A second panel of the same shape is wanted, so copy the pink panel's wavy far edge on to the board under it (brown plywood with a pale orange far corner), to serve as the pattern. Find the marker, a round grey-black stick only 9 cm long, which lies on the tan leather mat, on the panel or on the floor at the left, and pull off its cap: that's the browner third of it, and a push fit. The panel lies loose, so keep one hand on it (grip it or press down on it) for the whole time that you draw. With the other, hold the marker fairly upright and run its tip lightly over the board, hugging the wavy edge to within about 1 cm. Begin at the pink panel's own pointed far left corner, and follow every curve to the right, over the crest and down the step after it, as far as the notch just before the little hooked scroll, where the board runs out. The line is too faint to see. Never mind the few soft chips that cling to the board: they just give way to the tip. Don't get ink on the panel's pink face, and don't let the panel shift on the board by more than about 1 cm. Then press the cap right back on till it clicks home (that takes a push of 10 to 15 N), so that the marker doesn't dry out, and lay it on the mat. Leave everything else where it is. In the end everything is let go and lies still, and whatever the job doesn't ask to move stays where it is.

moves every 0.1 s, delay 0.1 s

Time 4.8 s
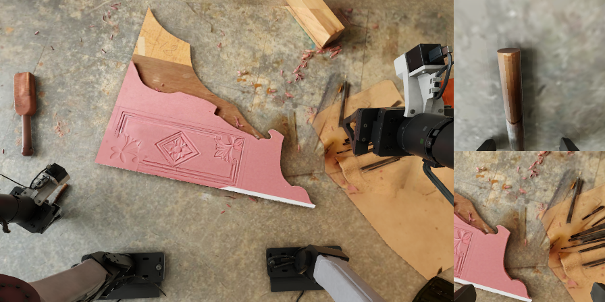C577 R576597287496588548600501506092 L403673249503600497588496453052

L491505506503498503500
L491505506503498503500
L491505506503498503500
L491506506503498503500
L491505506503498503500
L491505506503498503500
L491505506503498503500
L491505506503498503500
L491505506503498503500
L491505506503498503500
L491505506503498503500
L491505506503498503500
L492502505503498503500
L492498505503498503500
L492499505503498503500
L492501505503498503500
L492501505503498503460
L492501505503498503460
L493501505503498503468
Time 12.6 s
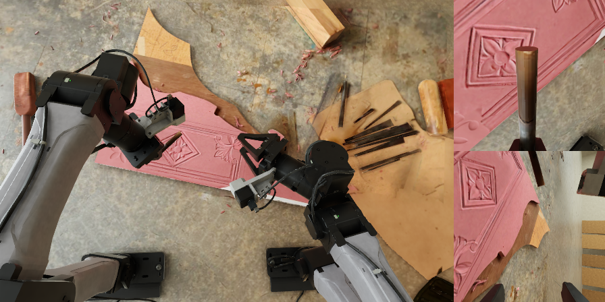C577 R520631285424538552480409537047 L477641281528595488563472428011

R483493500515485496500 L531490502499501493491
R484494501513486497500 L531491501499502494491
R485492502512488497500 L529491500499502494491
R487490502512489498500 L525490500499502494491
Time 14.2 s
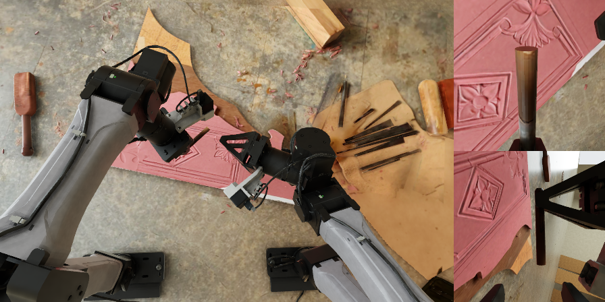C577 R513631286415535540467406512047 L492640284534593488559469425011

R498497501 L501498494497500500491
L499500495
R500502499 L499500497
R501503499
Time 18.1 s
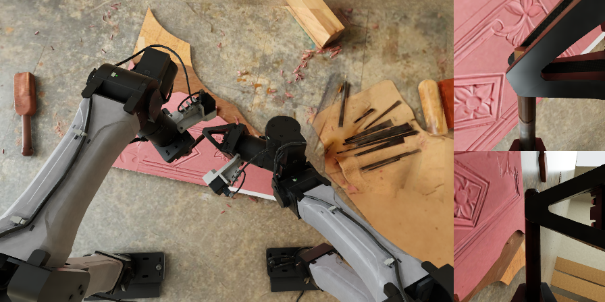C577 R502635292415534540467406510011 L492639283535593486559467426011

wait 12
L500500500500500500532
L500500500500500500532
L500500500500500499523
R502502501
R502502502
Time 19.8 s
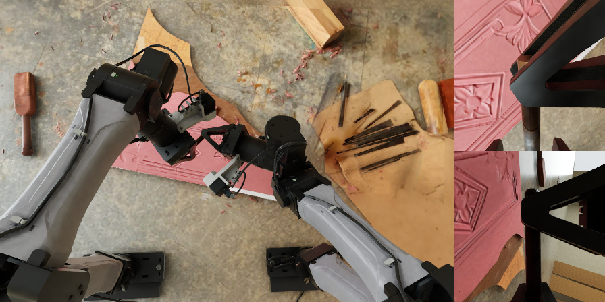C577 R501634291414534538467406509011 L492639283535593486559467426041

R502502502
R502502502 L495486502
R502502502 L489472505
R502502503 L490474503
R503502501493504504490 L489483498498498499500
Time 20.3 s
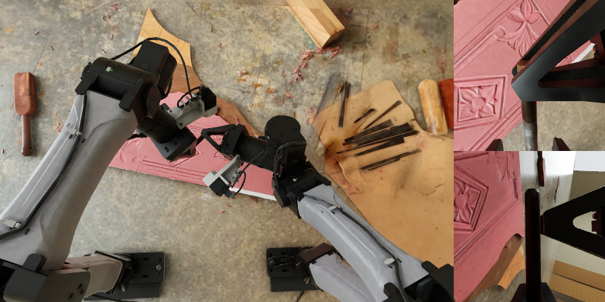C577 R501634292414534538467406509011 L492632286536593490558470424041

R503502499486506508490 L489494491496496498500
R502503498480507512490 L489491492497493494500
R502503496477508515490 L489485494499490490500
R503504496476508517490 L489480493501488486500
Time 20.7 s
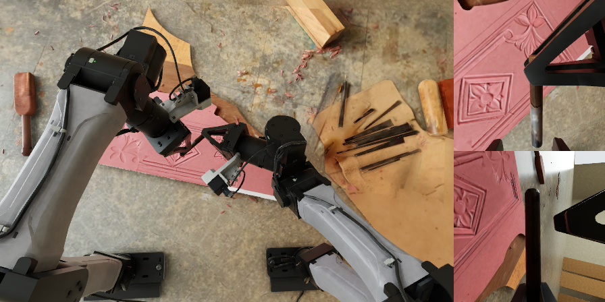C577 R501634292414534538474406524011 L489632286539592490561467428041

R503505495475508518490 L492475495503486484500
R503505494475507518490 L495474497505486483500
R502504493475507519490 L497475500505485483500
R502503493475507519490 L498476502504485483500
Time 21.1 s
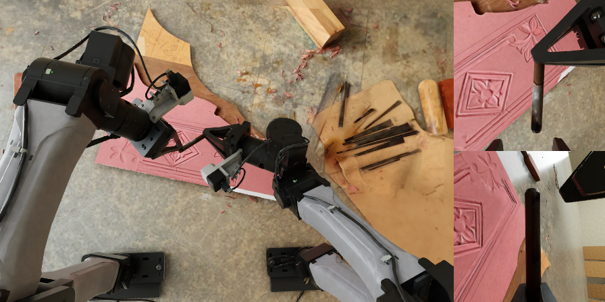C577 R502635292413531539490412547011 L485626285550587500565462434041

R502504493475507519490 L498475503504485483500
R503503493475506519490 L499475505505485482500
R503503493475506519490 L501474506505485482500
R503503493475506519490 L507479507505485482500
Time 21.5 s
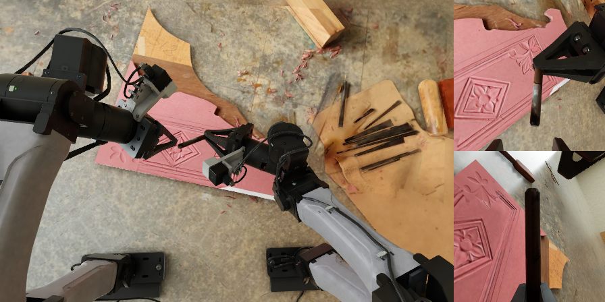C577 R503636291412527539507426566011 L483621286560579510569456442041

R502502493475506519490 L512483508506485482500
R502502494482505515490 L510488506505489486500
R502501494485504513490 L510490506505490487500
R502501494487503512490 L510492506506492488500
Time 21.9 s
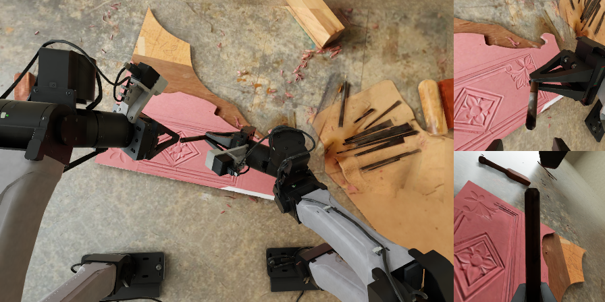C577 R503636291412524540520442579011 L485619288566572520570450449041

R502502495487503511490 L510496503505492489500
R502503495487503510490 L510494503506492489500
R503503494484504512490 L511493504507493489500
R504503493482505514490 L512493503507494489500
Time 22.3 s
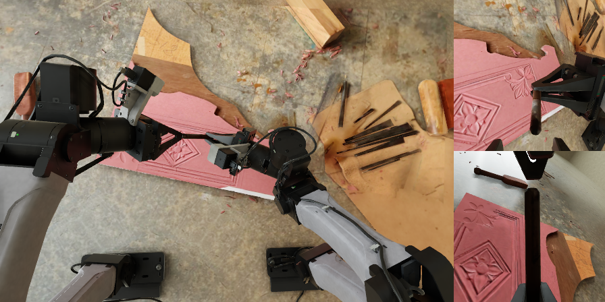C577 R504636291411522541528454585011 L486622288568568527571447454041

R503504493485504512490 L509491503506495491500
R503503495490503509490 L507489503506497493500
R502501497495501506490 L505488502505499494500
R502501496498501504490 L505489500505500495500
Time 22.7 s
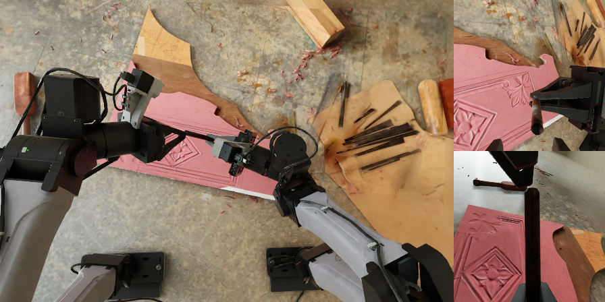C577 R504637290411520541534468588011 L487622289570564532571445456041

R502502496 L505491498504500495500
R502502496 L504491498504501496500
R502502497 L504492498503501497500
L503494500502501498500
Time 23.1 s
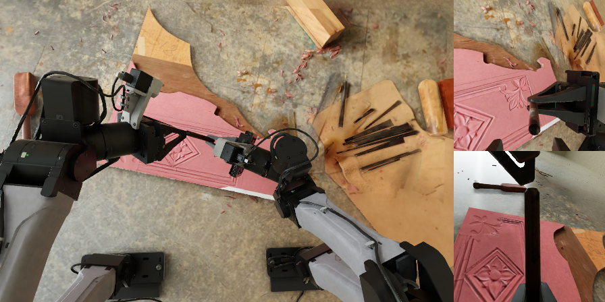C577 R504637289411520542535469589011 L488621289571562533570444455041

L502497500
hold
hold
hold
